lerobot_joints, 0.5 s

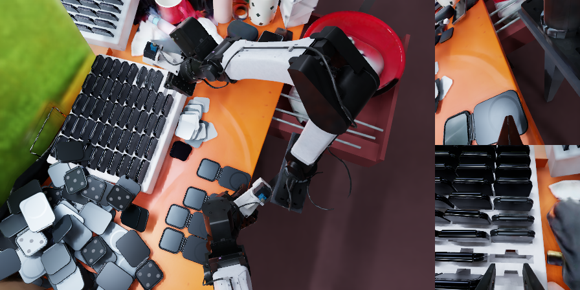R joints -19 95 54 -10 -16 -19, 407 -312 92, 66 7 -75, 9 -100 -1, 31. L joints -57 95 25 27 27 48, 125 -117 36, -2 -81 -59, -89 29 -36, 0. Camera 146 7 770, 11 -28 -96, -93 -36 0
{"right_j1.pos": -19.2, "right_j2.pos": 95.0, "right_j3.pos": 53.9, "right_j4.pos": -10.5, "right_j5.pos": -15.9, "right_j6.pos": -19.1, "right_grip.pos": 33, "left_j1.pos": -57.2, "left_j2.pos": 94.6, "left_j3.pos": 25.4, "left_j4.pos": 27.4, "left_j5.pos": 27.2, "left_j6.pos": 48.1, "left_grip.pos": 0}

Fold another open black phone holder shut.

{"right_j1.pos": -19.6, "right_j2.pos": 88.3, "right_j3.pos": 54.3, "right_j4.pos": -21.4, "right_j5.pos": -15.0, "right_j6.pos": -19.4, "right_grip.pos": 74, "left_j1.pos": -57.2, "left_j2.pos": 94.6, "left_j3.pos": 25.4, "left_j4.pos": 27.4, "left_j5.pos": 27.2, "left_j6.pos": 48.1, "left_grip.pos": 0}
